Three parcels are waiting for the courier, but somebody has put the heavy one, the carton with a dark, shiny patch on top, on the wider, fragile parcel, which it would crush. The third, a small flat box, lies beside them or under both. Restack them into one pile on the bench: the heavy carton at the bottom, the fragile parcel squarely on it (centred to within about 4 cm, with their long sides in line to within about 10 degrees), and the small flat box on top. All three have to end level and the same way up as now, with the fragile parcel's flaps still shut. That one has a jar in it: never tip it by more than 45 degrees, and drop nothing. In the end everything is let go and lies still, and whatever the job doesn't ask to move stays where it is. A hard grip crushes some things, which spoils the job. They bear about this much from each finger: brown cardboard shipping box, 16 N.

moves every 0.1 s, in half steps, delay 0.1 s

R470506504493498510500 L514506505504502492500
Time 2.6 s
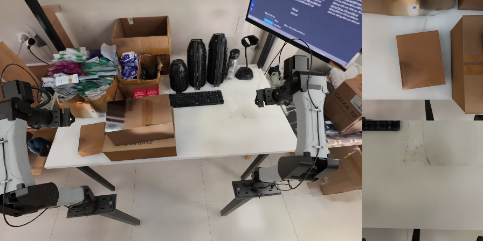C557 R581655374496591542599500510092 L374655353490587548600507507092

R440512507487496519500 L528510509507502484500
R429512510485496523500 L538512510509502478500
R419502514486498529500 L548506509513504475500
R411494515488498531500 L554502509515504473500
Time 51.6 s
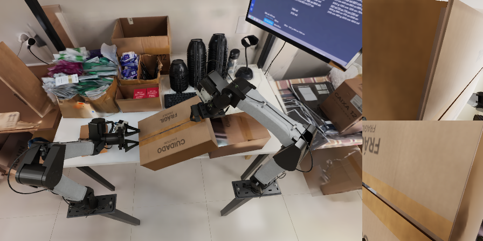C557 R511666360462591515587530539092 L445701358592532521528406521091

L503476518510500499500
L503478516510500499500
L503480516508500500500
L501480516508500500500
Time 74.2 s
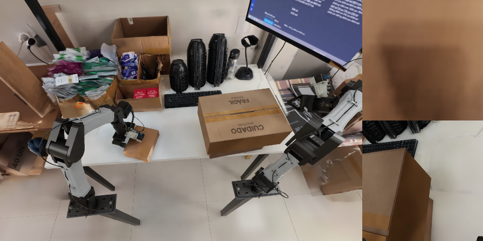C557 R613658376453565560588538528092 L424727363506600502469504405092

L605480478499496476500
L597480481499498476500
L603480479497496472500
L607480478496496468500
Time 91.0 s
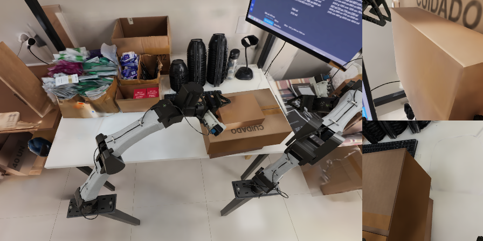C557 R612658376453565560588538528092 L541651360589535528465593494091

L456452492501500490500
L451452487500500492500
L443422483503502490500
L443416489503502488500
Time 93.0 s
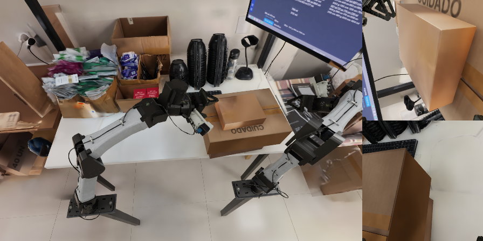C557 R612658376453565560588538528092 L526642357590534528467594493091

L496480496
hold
L504504502
L504504504
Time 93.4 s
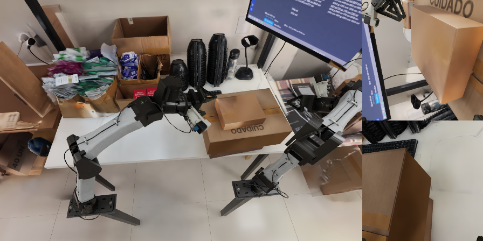C557 R612658376453565560588538528092 L525639356591532527469595494091

L504504504
L504506504
L504510504
L504512504
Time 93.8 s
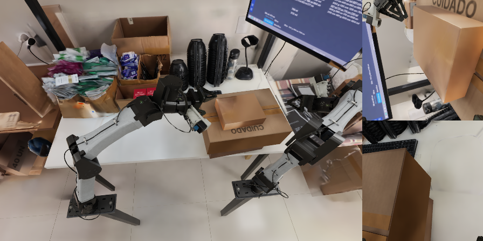C557 R612658376453565560588538528092 L525638355591531528469595495091

L504512504
L504512504
L504514504
L504512504
L502508504
L502504502
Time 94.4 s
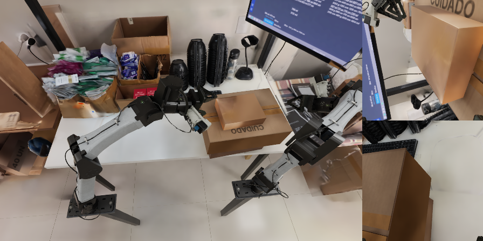C557 R612658376453565560588538528092 L526639356591532527468595494091

hold
hold
hold
hold
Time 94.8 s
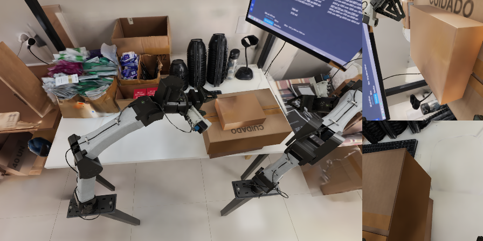C557 R612658376453565560588538528092 L526639356591532528468595494091

hold
hold
hold
hold
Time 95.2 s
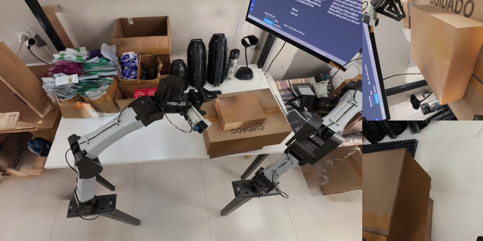C557 R612658376453565560588538528092 L526639356591532528469595494091

hold
hold
hold
hold
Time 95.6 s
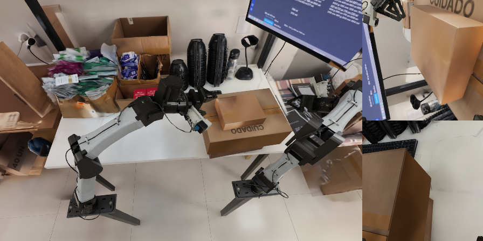C557 R612658376453565560588538528092 L526639356591532528469595494091

done
